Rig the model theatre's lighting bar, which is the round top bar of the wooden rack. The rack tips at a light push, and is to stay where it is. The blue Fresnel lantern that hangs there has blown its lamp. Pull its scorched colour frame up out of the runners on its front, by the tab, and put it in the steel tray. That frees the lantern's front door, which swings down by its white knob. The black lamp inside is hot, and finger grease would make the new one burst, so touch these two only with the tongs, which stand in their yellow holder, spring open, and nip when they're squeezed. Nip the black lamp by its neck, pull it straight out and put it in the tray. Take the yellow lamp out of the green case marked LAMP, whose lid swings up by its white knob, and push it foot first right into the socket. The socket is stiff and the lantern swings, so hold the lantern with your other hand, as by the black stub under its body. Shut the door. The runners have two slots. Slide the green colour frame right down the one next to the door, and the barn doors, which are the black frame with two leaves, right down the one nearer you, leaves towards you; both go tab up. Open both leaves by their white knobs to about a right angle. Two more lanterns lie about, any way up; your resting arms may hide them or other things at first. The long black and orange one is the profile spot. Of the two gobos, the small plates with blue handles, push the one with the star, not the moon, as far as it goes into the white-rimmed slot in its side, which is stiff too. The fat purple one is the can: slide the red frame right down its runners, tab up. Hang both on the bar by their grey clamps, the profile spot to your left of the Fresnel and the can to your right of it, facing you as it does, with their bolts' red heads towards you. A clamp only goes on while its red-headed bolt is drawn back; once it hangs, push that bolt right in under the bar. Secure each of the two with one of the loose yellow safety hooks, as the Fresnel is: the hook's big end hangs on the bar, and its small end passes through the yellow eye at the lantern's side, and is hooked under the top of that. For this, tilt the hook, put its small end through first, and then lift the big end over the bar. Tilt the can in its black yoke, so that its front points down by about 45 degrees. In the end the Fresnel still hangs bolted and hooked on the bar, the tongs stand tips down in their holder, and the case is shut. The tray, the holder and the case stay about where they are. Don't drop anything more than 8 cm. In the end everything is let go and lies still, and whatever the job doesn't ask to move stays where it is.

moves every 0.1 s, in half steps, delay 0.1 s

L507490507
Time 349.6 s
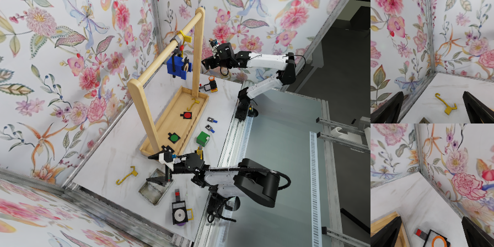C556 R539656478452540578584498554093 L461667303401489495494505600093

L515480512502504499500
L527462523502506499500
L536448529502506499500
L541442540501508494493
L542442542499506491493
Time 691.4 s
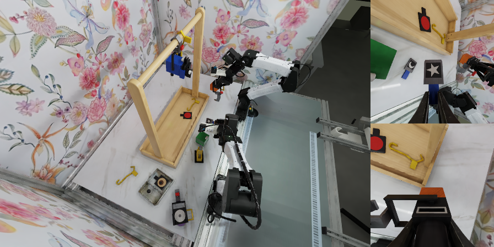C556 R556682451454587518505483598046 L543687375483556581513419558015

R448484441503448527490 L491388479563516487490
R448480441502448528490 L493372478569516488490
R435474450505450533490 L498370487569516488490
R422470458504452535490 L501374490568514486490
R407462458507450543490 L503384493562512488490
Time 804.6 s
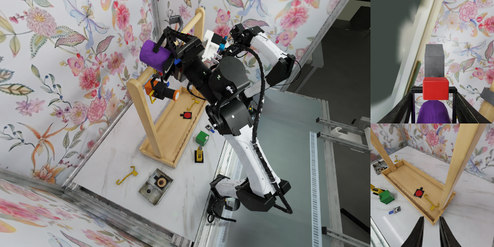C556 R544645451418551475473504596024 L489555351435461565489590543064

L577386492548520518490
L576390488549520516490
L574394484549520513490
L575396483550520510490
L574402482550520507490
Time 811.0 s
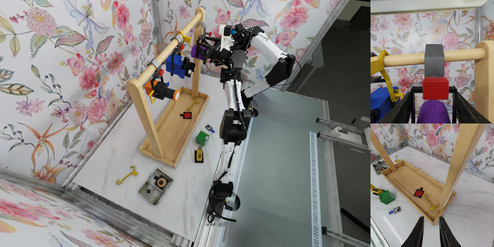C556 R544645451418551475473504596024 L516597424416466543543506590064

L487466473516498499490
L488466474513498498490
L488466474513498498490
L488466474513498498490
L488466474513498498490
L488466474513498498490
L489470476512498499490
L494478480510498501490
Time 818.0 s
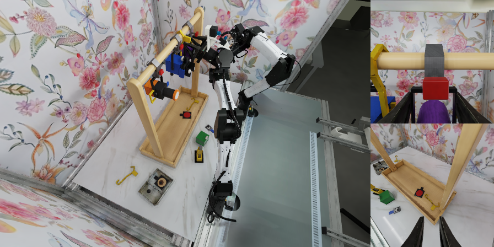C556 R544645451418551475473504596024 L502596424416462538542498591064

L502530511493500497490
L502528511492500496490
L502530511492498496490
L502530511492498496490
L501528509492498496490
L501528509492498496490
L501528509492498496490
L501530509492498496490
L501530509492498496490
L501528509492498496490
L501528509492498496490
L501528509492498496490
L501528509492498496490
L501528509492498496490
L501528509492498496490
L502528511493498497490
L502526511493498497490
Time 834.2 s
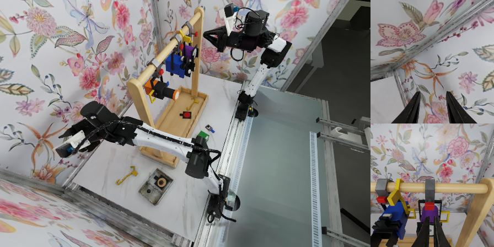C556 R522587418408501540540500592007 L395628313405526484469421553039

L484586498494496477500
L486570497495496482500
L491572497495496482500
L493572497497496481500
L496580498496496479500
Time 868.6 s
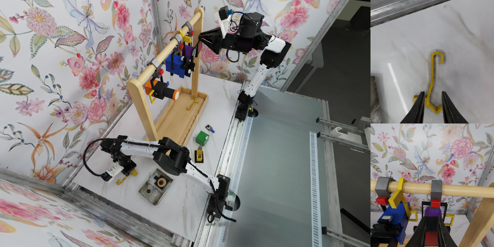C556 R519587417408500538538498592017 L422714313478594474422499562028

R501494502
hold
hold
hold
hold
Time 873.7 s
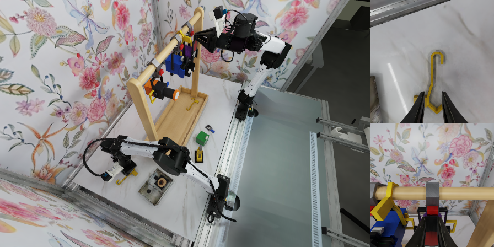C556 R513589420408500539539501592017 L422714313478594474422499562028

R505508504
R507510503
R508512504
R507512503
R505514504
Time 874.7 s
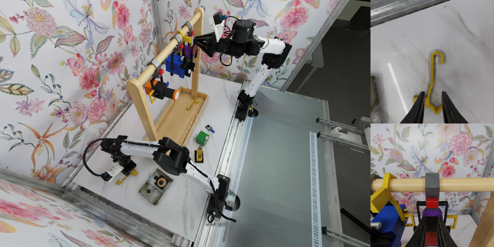C556 R513594420408498539539504592017 L422714313478594474422499562028

R503524501
R503526501
R503526501
R503528501
R500528500
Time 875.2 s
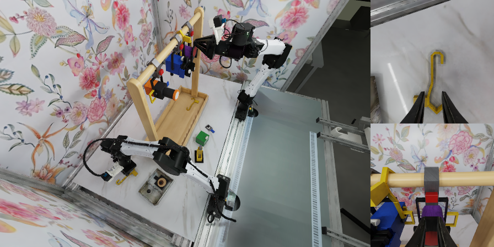C556 R513596420408497539539504592017 L422714313478594474422499562028

R500528500
R500522500
R500520500504500495500
R501518502504500495500
R503518501504500495500
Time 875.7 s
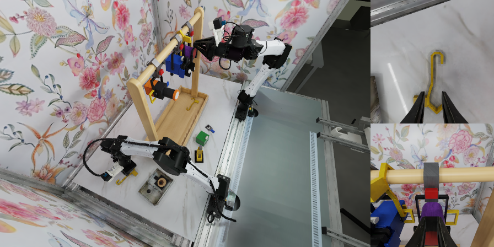C556 R513598420408497539539505592017 L422714313478594474422499562028

R502516499506500494500
R503514501506500494500
R503514501506500494500
R501512502504502495500
R503512501504500495500
R501512502504502495500
R501512502506502494500
R501512502506502494500
R501512502506502494500
R501512502504502495500
R501512502504500495500
R501512502504500495500
R501512502504500495500
R503512501504500495500
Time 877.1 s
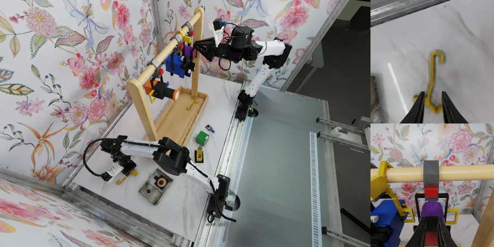C556 R513599420408497539539505592017 L422714313478594474422499562028

R503512501503500493500
R503512501503500493500
R501510502506502494500
R502510503506502494500
R502510503506502494500
R501510502504500495500
R501510502504500495500
R501512502506500494500
R502514499506500494500
R502516499507500493500
R502518499507500493500
R500518500507502493500
R500516500507502496500
R501514502507502496500
R501514502506500494500
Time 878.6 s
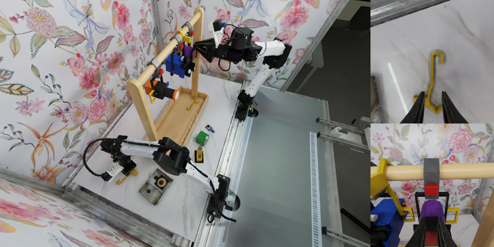C556 R513599420408496539539505592017 L422714313478594474422499562028

R501512502506500494500
R501512502506500494500
R501512502506502494500
R501512502506500494500
R501512502506500494500
R501512502506502494500
R502512499506500494500
R502512499506500494500
R501512502506500494500
R501512502506502494500
R501510502506502494500
R501512502506500494500
R501512502506500494500
R501512502506500494500
R502512499506500494500
R503512501506500494500
R503510501506500494500
R501512502506502494500
R501510502506500494500
R501510502506500494500
R501510502506502494500
R502510499506500494500
R503512501506500494500
R501510502506500494500 L496508493
R501510502506502494500 L490516485
R501510502506500494500 L487522480
R501510502506500494500 L484528479
R501510502506502494500 L487530477
R502510499506500494500 L490536478
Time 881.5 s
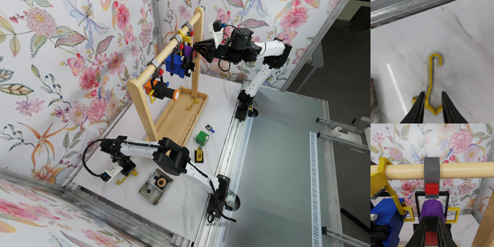C556 R513600420408496539539505592017 L420714311477594474422498562028

R502510499506500494500 L492540481
R501510502506500494500 L496540486
R501510502506502494500 L498542487498502494500
R501510502506502494500 L498542487
R501510502506500494500 L500542486
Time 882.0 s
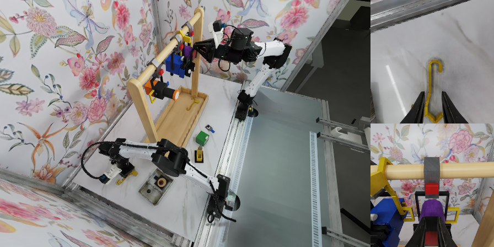C556 R513600420408496539539505592017 L418716310476594474422497563028

R501510502506500494500 L502544484498500494500
R501510502506500494500 L503542486498500494500
R502510499506500494500 L504538488498500494500
R502510499506500494500 L502534489498500494500
R503510501506500494500 L504532488498500494500
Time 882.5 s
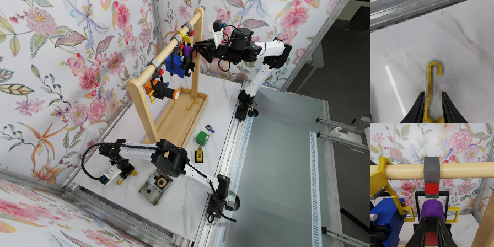C556 R513600420408496539539505592017 L418717310476594474422497563028

R501510502506502494500 L504532488498500494500
R501510502506502494500 L504532488498500494500
R501510502506500494500 L505532489498500494500
R501510502506500494500 L507532488498498494500
R501510502506500494500 L507532488499498491500
R503510501506500494500 L504530488498498494500
R503510501506500494500 L504530488498498494500
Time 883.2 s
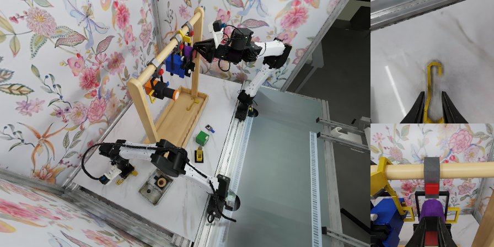C556 R513600420408496539539505592017 L418718310476594474423497563028

R501510502506500494500 L502526489
R501510502506500494500 L502526489
R503510501506500494500 L502526489498498494500
R502510499506500494500 L502526489
R502510499506500494500 L502526489
R501510502506500494500 L501524490
R501510502506500494500 L501524490
R501510502506500494500 L501524490
R502510499506500494500 L501522490
R502510499506500494500 L501522490
R502510499506500494500 L501524490
R501510502506500494500 L501522490
R501510502506502494500 L501524490
R501510502504502495500 L501522490
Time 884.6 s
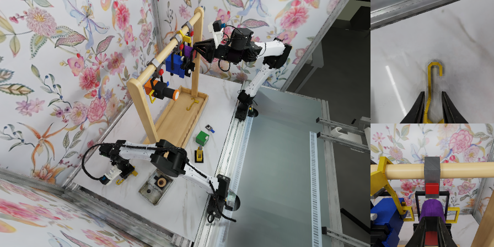C556 R513600420408496539539504592017 L418719310476594474422498563027

R501510502504500495500 L501524490
R501510502504500495500 L501524490
R501510502504500495500 L501522490
R502510499504500495500 L501524490
R503510501504500495500 L501524490
R501510502504500495500 L501522490
R501510502504500495500 L501522490
R503508501504500495500 L501522490
R502508499504500495500 L501522490
R503508501504500495500 L501524490
R501510502504500495500 L499520491
R501508502504502495500 L498512494
R501508502504500495500 L498504497
R503508501504500495500 L496500498
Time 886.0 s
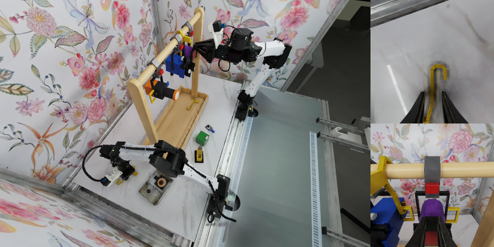C556 R513600420408496539539504592017 L419721309478594473422500563027

R501508502504500495500 L496500498
R503510501504500495500 L496500498501500502473
R501508502504500495500 L496500498501500502473
R502510499504500495500 L496500498501500502491
R503508501504500495500
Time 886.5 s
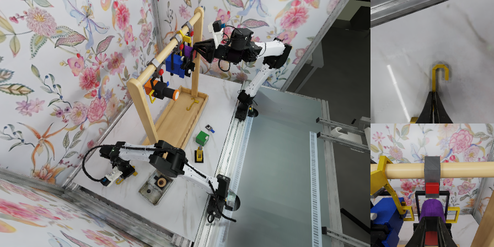C556 R513600420408496539539504592017 L419721309478594473422500563003

R502508499504500495500
R501508502504502495500
R501508502504500495500
R502508503504502495500
R501508502504502495500
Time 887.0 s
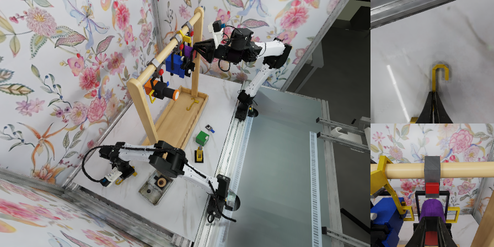C556 R513600420408496539539504592017 L418721308478594473422499563004

R501508502504500495500
R501508502504500495500
R501508502504502495500
R503508501504500495500
R501508502504500495500
R501508502504502495500
R501508502504500495500
R501508502504500495500
R501508502504502495500
R502508499504500495500
R503508501504500495500
R501508502504502495500
R501508502504502495500
R501508502504502495500
R502508503504502495500
R501508502504500495500
R501508502504500495500
R501508502504500495500
R501508502504500495500
R501508502504500495500
R501508502
R502508499
R502508499504500495518 L500476500
R502508499502500496518 L500450500
R520506494502500496512 L500422500
R539502486 L496394501
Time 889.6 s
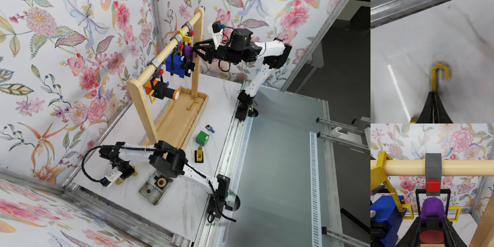C556 R513601420408498539539501592034 L419719308480594474422501563003

R540498488 L493406500499502506498
R546494493 L498402497498506508498
R548496497499506503500 L504400492498512511498
R538500496 L499408496498510511498
R529502500499504498500 L496392493498514518498
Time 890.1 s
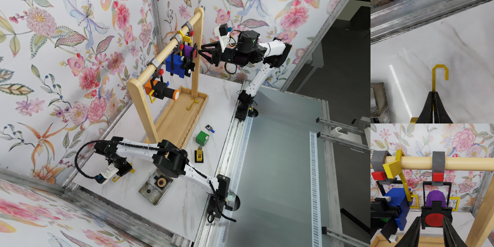C556 R521602415407498536536500593034 L419706309476594475424498565003

R521502506499502498500 L496390491497516521498
R519506499498498497500 L498382489497518524498
R517502501 L495400489497514521498
R515510497495492496500 L492400488497514524498
R512518492494486492500 L494402484495514525498
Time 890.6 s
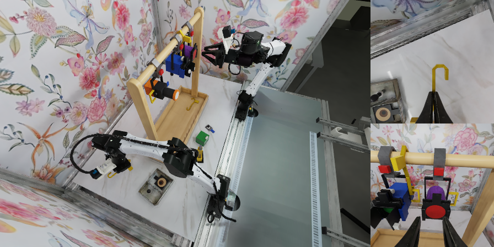C556 R523603415406500535535498594034 L420690308466592478431492572004

R511524488494480487500 L499392481493516526498
R508518487493482490500 L493402483495512525498
R509518484493480490500 L495394482496512529498
R509518482492478488500 L499396481496510529498
R511518481492474488500 L504388478494512531498
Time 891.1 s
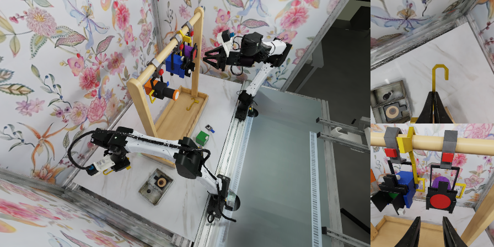C556 R524610412403510524523494597034 L422678306456588481438486577004

R512510485492478491500 L498398482494510528498
R510508486492478491500 L502396484494510531498
R511512483491476489500 L507398486494510531497
R511514481489474488500 L513390484493512533497
R512506485490480492500 L506400487494510531497
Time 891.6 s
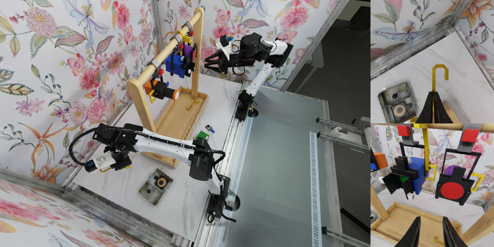C556 R525616409403520510509493599034 L426664304445582484446480582004

R512506482490478492500 L508394490493510533497
R512506482489476491500 L512396492493512533497
R513512479489474488500 L520390494493514536497
R512506482492478491500 L514400496495512532497
R512506478492476491500 L517396501494512535497
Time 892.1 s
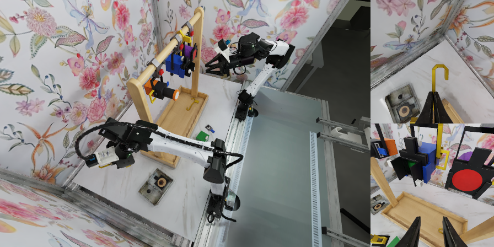C556 R527621406405530497495495600034 L431649303434574487455475586004

R512506478491476489500 L519396507494514538497
R513510477492472488500 L527392508492518539497
R513502479493478493500 L518404509494514535497
R512502478493476493500 L519396514495516539497
R512506475492472491500 L521396517495516539498
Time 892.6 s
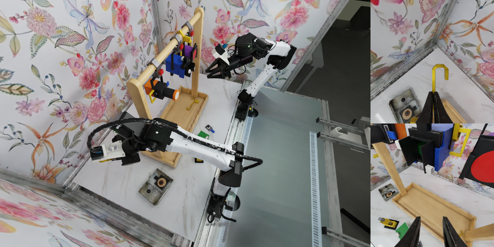C556 R528626404409539485484498599034 L437638303424564491465472589004

R513510477493470490500 L527394518493518540497
R514514471494468487500 L532378519495518547497
R517518467496464486500 L536374517494518549497
R516520466496464486500 L536376517496518548497
R514522467497464485500 L534376518496516548497
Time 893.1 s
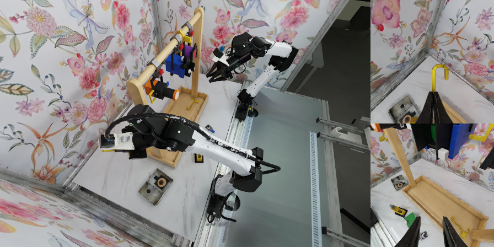C556 R530631401418548469468505594034 L445622305412547498482470594004

R514522464496464483500 L532376519498516547497
R513522465496464483500 L533378521498516547497
R513522465494464484500 L537374519499516549497
R514516467494466487500 L538372518502516549497
R516514466495466489500 L541368518502516549497
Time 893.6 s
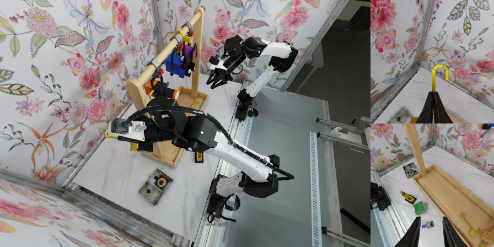C556 R531640397433559455452512587034 L452607308404528507497469595004

R516502473494472494500 L530392516503512541497
R512504475496472493500 L535392513505510540497
R512508475496472491500 L543386510504510543498
R511514473495468489500 L554372509505512547497
R509504477496474493500 L547384505506510542497
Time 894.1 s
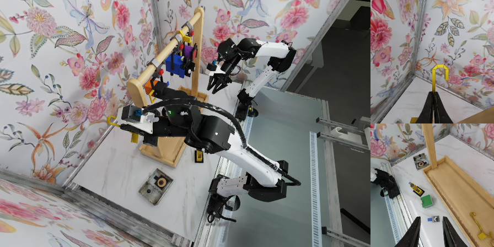C556 R533645393445563446442518580034 L457596310402515512507470595004

R512506475494472492500 L551380504507510543497
R514508471493468490500 L557378506507512543497
R512506475494472492500 L550390507507512539497
R513508477494472492500 L560388518505516540497
R515506476494470492500 L565390529505522540497
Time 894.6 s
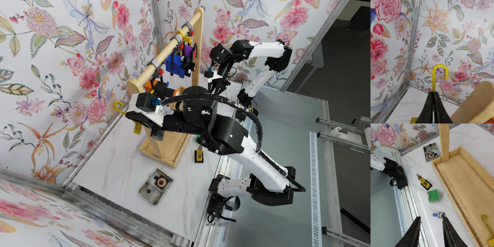C556 R534650390460568438433525570034 L464585312402501518517471594004

R512504475494472492500 L570400552501530538497
R508506476494476492500 L573406559500534536497
R507502478495482496500 L563418547499528532497
R504498478493488500500 L561426548498530530497
R501496476492492503500 L565432550497532528497
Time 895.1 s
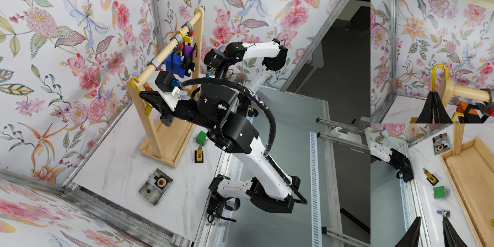C556 R535655387472570434428530562034 L473577324408491537538477589004

R499498477494494502500 L565434550498532526497
R498498479494494502500 L569436553498532526497
R496496486494496502500 L570444554495534525497
R495496489494498502500 L559454549494530521497
R498496489 L560462551493532519497
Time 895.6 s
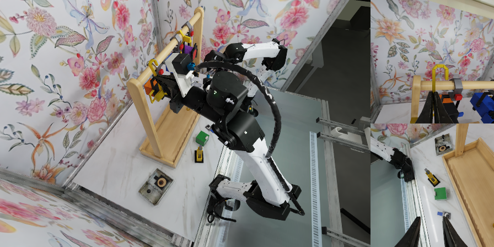C556 R535655386473569433426529560034 L483574336419488557558486580004

R498496489 L564466553493534519497
R498494489 L561470548495532518497
R498494489 L564474549493532519497
R499494491 L568476551492534517497
R501494490 L563476547494530516497
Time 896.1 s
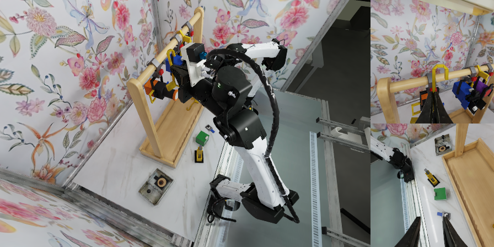C556 R535655386473569433426529560034 L494575349435491575576496565004

R501496490 L566480545494532516497
R499496491 L566480538495530518497
R500496493 L567478535497530517497
R500496493 L548474521500522514497
R500496493 L539474515502518513498
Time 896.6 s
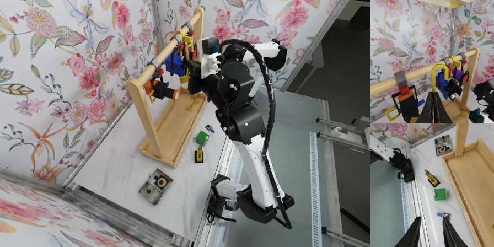C556 R535655385473568432426529560034 L505578359451496587587504549004

R500496493 L537472512503516512497
R500496493 L541470511503518512497
R500496493 L537470509505516511497
R500496493 L531468506505512511497
R501498494 L529466504507512510497
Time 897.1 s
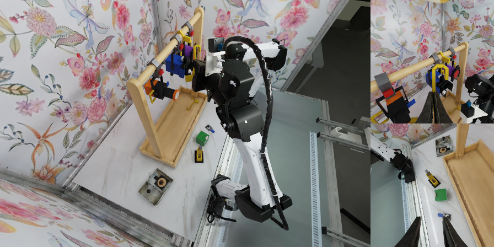C556 R535654385473568432425530559034 L509581362458499591591508542004

L528466503508510509497
L527464501509510511498
L527464501509510511498
L521464498508508509497
L515464497510506508497
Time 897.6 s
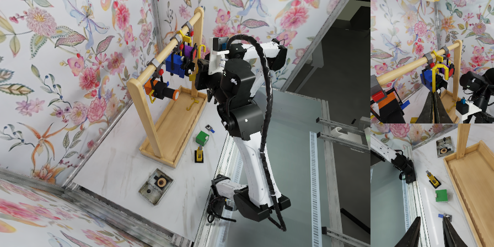C556 R535654384473567431425531559034 L513581364464501593593511536004

L512462497510504508498
L511460495512504507498
L512460492512504507497
L512458492513504508497
L511458491514502507497
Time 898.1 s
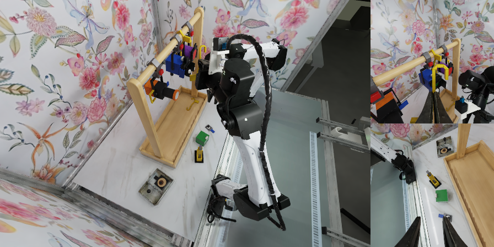C556 R535654384473567431425531559034 L513582365464502593593511535004

L511456491514502507497
L511456491514502507497
L511458491514502507497
L511456491514502507497
L511458491514502507497
L508458490514502507497
L508458490514502507497
L511456491514502507497
L511456491514502507498
L508456490514502507497
L508456490514502507497
L509456489514502507497
L511458491514502507497
L508458490514502507497
L508456490514502507497
L508456490514502507497
L509456489514502507497
L509456489514502507498
L508458490514502507497
L534468504508512509497
L558480519503524512497
L566486523500528514497
L568498527496530515497
L570508530493532514497
